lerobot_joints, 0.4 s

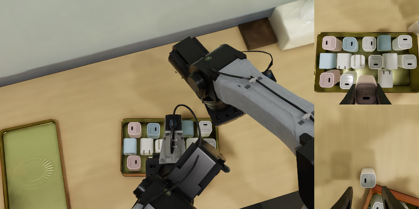R joints 19 107 75 -64 19 107, 315 -179 71, 3 -34 -94, -100 -6 0, 47. L joints -57 88 53 -31 -20 -37, 232 -24 84, 49 -14 -86, -27 -96 0, 29. Camera 111 41 838, 31 -9 -95, -28 -96 0
{"right_j1.pos": 19.1, "right_j2.pos": 106.8, "right_j3.pos": 75.4, "right_j4.pos": -64.1, "right_j5.pos": 19.5, "right_j6.pos": 106.5, "right_grip.pos": 50, "left_j1.pos": -57.2, "left_j2.pos": 88.4, "left_j3.pos": 52.7, "left_j4.pos": -30.9, "left_j5.pos": -19.5, "left_j6.pos": -37.4, "left_grip.pos": 32}

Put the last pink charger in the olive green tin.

{"right_j1.pos": 18.5, "right_j2.pos": 108.0, "right_j3.pos": 72.1, "right_j4.pos": -59.7, "right_j5.pos": 19.5, "right_j6.pos": 106.5, "right_grip.pos": 52, "left_j1.pos": -57.1, "left_j2.pos": 92.6, "left_j3.pos": 48.9, "left_j4.pos": -22.8, "left_j5.pos": -19.4, "left_j6.pos": -37.2, "left_grip.pos": 20}
